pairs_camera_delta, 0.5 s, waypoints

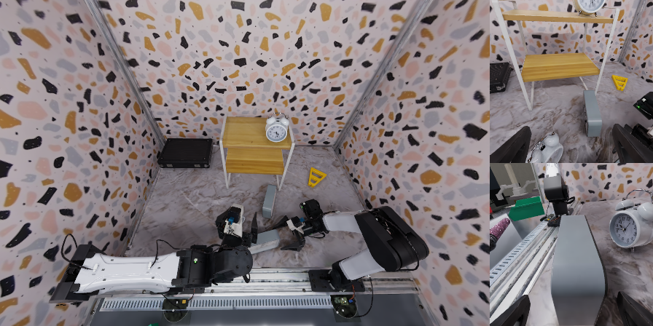R 144 310 686, -95 31 -3, -24 -67 70, 83. L -7 168 550, 29 -59 75, 96 17 -23, 84. Camera 791, 2 -64 -77

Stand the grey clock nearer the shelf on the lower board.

R: position x=-24 y=+11 z=+6 rotation rx=+0.5 ry=+0.2 rz=+0.4 grip=+1 | L: rotation rx=+0.0 ry=+0.1 rz=-0.1 grip=+1
